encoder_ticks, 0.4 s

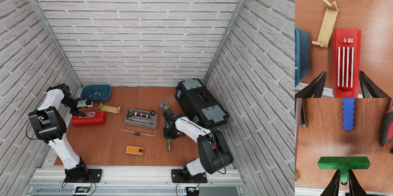R joints 23 84 48 -50 -1 21, 220 -208 51, 3 4 -100, 2 -100 -4, 19. L joints 20 115 98 -74 22 105, 381 377 126, 12 -35 -93, -99 -9 -10, 62. Camera -123 -59 886, 64 0 -77, 0 -100 1
2304,3009,2591,1478,2032,2287,19,2276,3353,3168,1207,2296,3241,62

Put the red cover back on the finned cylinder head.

2296,3070,2589,1434,2017,2288,0,2279,3377,3171,1204,2287,3245,61
